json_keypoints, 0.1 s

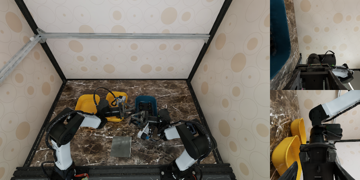R 257 -48 162, 14 99 -1, 3 1 100, 62. L 318 -53 167, 11 -99 0, 1 0 100, 49. Camera -116 -44 866, 65 -2 -76, -2 -100 2
{"right": {"points": [239.9, -166.9, 163.7, 255.7, -48.5, 121.3, 257.8, -47.8, 203.3]}, "left": {"points": [305.2, 66.4, 167.2, 318.7, -52.9, 201.4, 318.2, -52.8, 132.6]}}

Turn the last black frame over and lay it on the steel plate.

{"right": {"points": [243.1, -163.3, 172.9, 260.2, -44.1, 136.9, 259.6, -44.8, 211.2]}, "left": {"points": [304.7, 67.4, 171.9, 318.1, -51.6, 205.1, 318.7, -52.1, 140.7]}}
